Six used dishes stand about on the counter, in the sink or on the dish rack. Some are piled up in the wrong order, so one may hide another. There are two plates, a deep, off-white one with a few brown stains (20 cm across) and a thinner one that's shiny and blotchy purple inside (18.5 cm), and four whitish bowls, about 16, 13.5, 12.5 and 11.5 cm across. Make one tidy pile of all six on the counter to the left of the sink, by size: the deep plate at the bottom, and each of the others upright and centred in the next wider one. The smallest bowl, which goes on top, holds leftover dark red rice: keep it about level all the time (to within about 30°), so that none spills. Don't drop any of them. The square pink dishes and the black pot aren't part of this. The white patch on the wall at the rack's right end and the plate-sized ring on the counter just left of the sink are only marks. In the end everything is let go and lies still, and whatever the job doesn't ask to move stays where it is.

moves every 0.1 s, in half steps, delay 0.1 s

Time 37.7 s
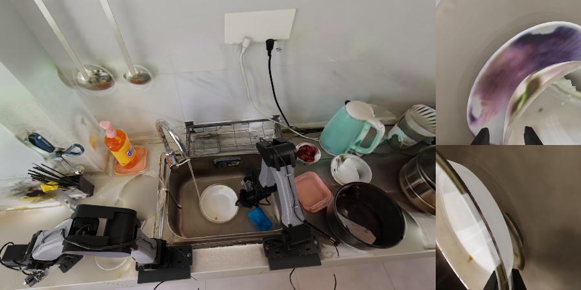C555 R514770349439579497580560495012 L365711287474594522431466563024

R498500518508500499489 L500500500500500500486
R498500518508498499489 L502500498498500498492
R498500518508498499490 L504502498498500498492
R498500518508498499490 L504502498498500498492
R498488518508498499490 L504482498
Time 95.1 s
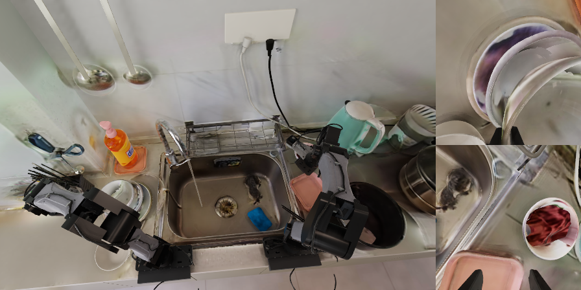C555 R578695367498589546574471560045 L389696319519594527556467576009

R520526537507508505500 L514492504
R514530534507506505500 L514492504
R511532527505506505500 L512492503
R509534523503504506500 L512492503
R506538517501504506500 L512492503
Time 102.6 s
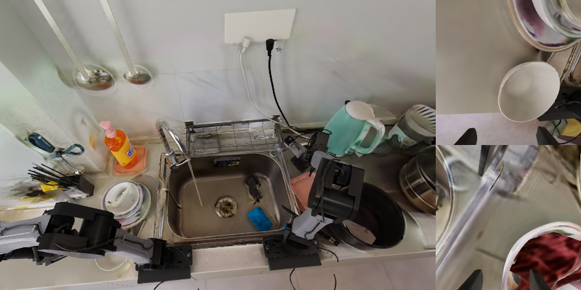C555 R582715382501585553577466554045 L381692286529594517590467530058

R502498502 L498550470487508494500
R500498502 L501552472487504492500
R500498502 L499548474489502495500
R500498502 L497544473489502495500
L497544475488502497500
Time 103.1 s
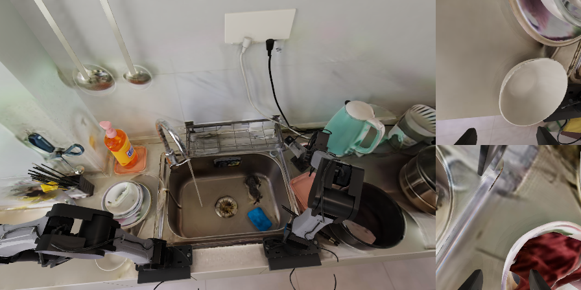C555 R582715382501585553577466554045 L382697285530594515590466527058

L499542476488502497500
R500498502 L497538475488502497500
R500498502 L495530475488502497500
R500498502 L493524475488502497500
R500498502 L495524475489502495500
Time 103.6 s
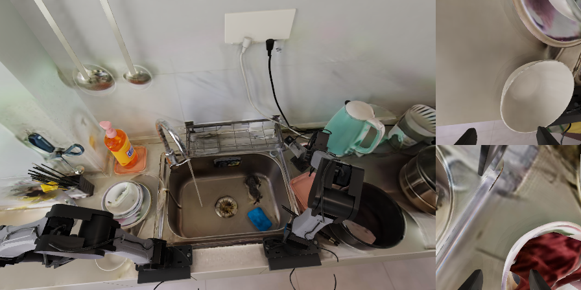C555 R582715382501585553577466554045 L383700285530594515590467527058

R500498502 L497524475489502495500
L497524475489502495500
R502498502 L497522475489502495500
L499522476489502495500
L499522476489502495500
R502498502 L499522476489502495500
R502498502 L499522476489502495500
R502498502 L499522476489502495500
L499522478489502495500
L498518484493500495500
L499512488495500495500
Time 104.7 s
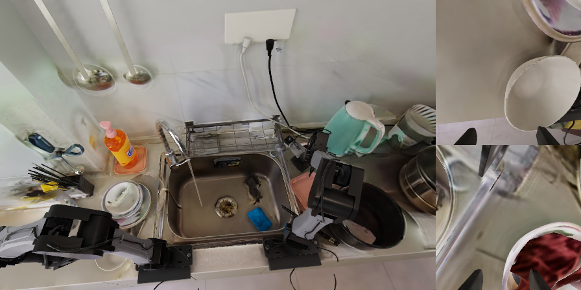C555 R581715382501585553577466554045 L382702283531594512590467527058

L499506492
L501504494
R502496502 L501504494
L500504496
L500504496
L498504496
L498504496
L500504496
L500502496
L500502496
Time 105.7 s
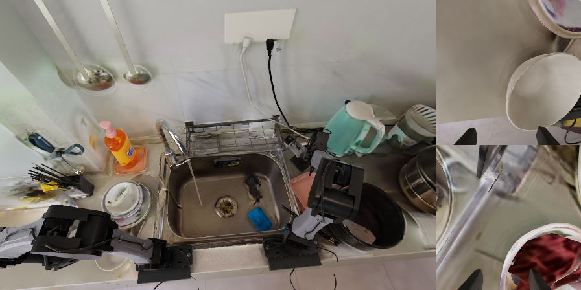C555 R582715382501585553577466554045 L382703282532594510590467527058

L500502496
L498502496
L504514498
L508526499
L512534501
L510536503
L502524502
L498520504
L498518504
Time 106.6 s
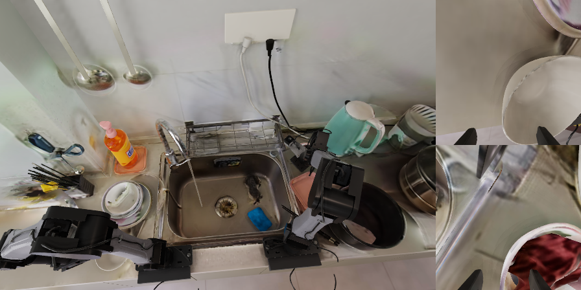C555 R582714382501585553577466554045 L385708282533594510590465527058

L502520504
L502514502
L502514504498496500500
L502516504
L505518505
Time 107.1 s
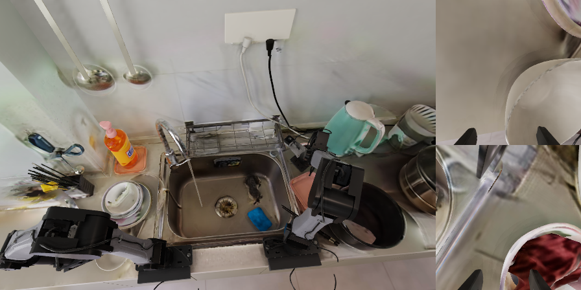C555 R582714382501585553577466554045 L386711282533594510590466527058

L503516506
L501512506
L499508506
L499506506
L499504506
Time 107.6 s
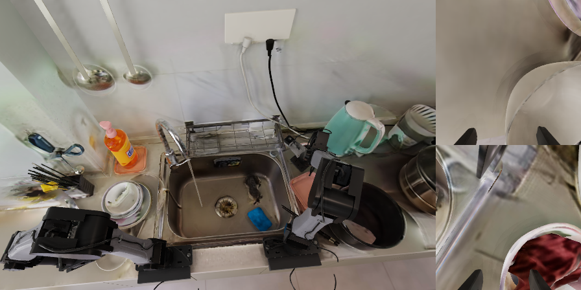C555 R582714382501585553577466554045 L386713282532594510590466527058

L501504506
L501502506
L501502506
L501502506
L501502506
L501502506
L502502504
hold
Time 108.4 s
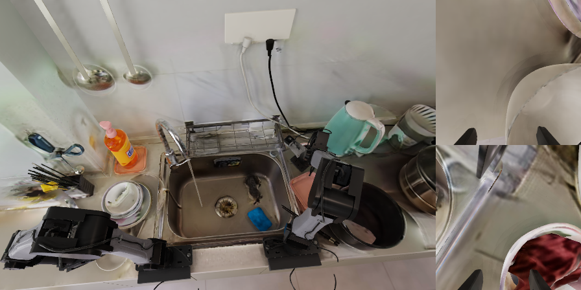C555 R582714382501585553577466554045 L386713283532594510590466528058

hold
hold
hold
R500500500500500500460 L500502500500500498460
R500500500500500500460 L500500500500500498460
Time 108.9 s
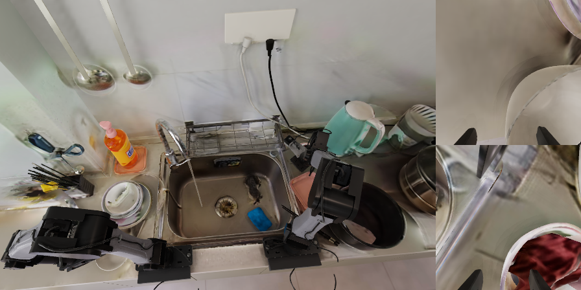C555 R582715382501585553577466554035 L386713283533594510590466529049

R500500500500500500475 L500500500500500498460
R500500502502500500493 L500498500500500500481
R500500502502500500493 L500496500500500500495
R500500500502500500493 L500496502
L500496502
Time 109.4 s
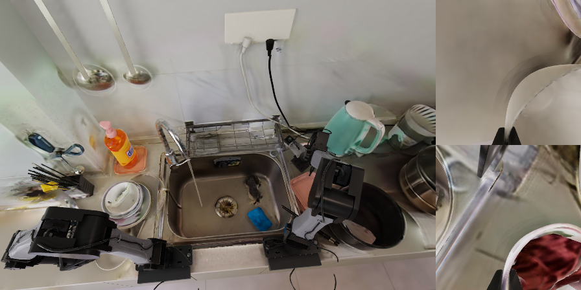C555 R582715382501585553577466554007 L386714283533594510589465529005

L500496502
R498476502 L500472502
R498452502 L500448502
R491410495500498502493 L499412506504498502496
R486372496502496502493 L505382511506494503496
R460354483502488502493 L512362532513482510496
R430362464500478504493 L518350552520472514496
R408408445493472507493 L521366565524466515496
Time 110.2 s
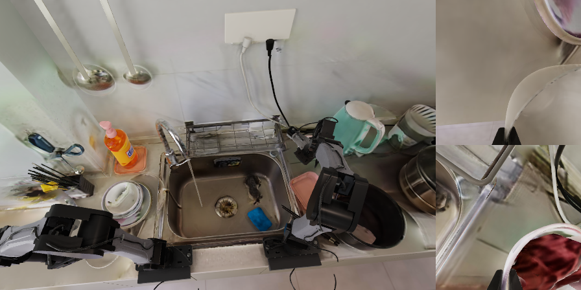C555 R580697381500585552576466556007 L382702284527596512590471532005

R405444437491472507493 L520386569527466513496
R412466443491474505493 L518408567527466511496
R413470452496472504493 L514422566527466513496
R414468458502472502493 L508426569526466517496
R416468462504474502493 L504428571526468521496
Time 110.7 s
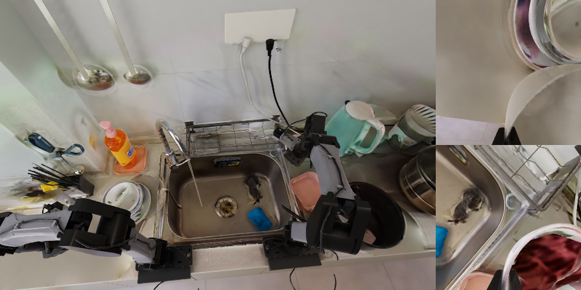C555 R562687371489588546566472570007 L383688294515596524586475545005

R416474462504474502493 L500436583526464521496
R418482462504476502493 L495444592526460521496
R420488462502478502493 L494458600522458515496
R422492461502480502493 L492468604521458508496
R424496461500480502493 L490488600514460498496
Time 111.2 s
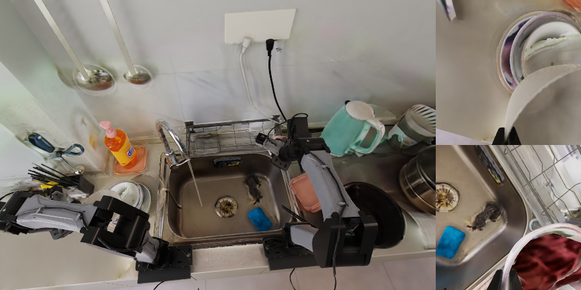C555 R544682364479587544550471581007 L385681308504595532578477558005

R426500461500482500493 L493504594509460491496
R428500461500482500493 L495524574504466484496
R428500463502484500493 L494546556497470477496
R429498466502484500493 L505552525493478473496
R429498468504484500493 L519550506491484473496
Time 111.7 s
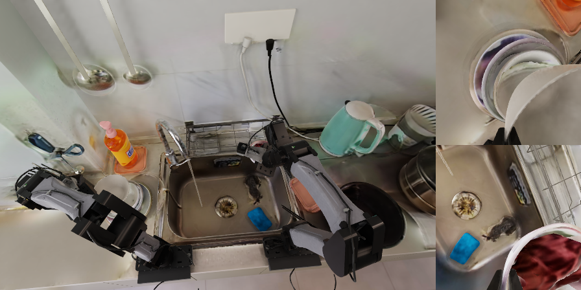C555 R527681356471588538534472590007 L388687322512595529563470571005

R429496470504484500493 L516526500496490483496
R429494472504484500493 L508506503501494494496
R426492475506484501493 L499494506
R423490483506486501493 L499490506
R426486491508488503493 L499490506
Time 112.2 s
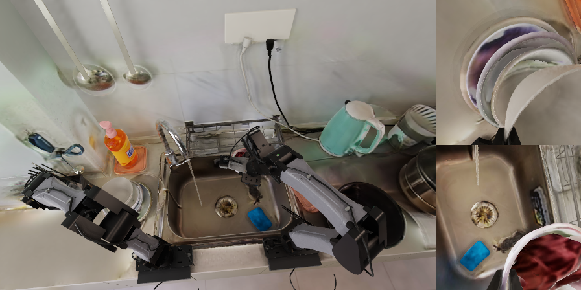C555 R512682347465589531517474595007 L390693322520594526556467576005

R441480503509492505493 L499490506
R451478508511496505493 L499490506
R454478511511496507493 L499490506
R452478511511496507493 L499492506
R456478513511496507493 L499492506
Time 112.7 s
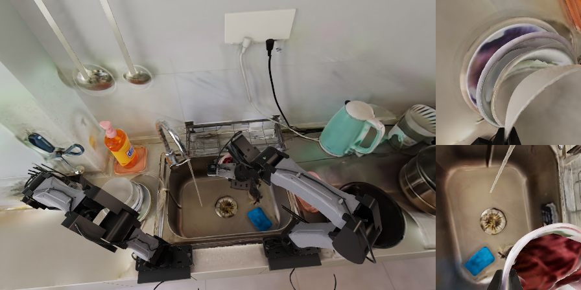C555 R503682342464590526508475597007 L390693322520594526556467576005

R458478515511498507493 L499492506
R462478518511500509493 L499492506
R464478518511500509493 L499492506
R464478516511500509493 L499492506
R464478516511498509493 L500492504
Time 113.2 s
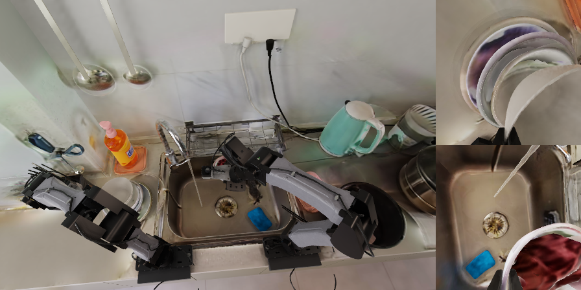C555 R499682340463590524504476597007 L390693322520594526556467576005

R468478518511500509493 L500492504
R473480521511502509493 L500492504
R475480521511502509493 L500492504
R477480522511502509493 L500492504
R477480522511502509493 L500492504
R478480520511502509493 L500492504
R478480520511502507493 L500492504
R478480520511502507493 L500492502
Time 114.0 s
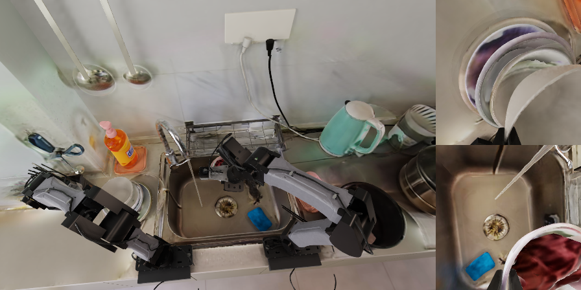C555 R497682340463590523502476597007 L390693322521594527556466576005

R477480522511502509493 L498494502
R479480522511504509493
R479480522511504509493
R481480522511504509493
R481480522511504507493
R481482522511504507493
R481480522511504509493 L498510500
R480482520511502509493 L498518500500504502496
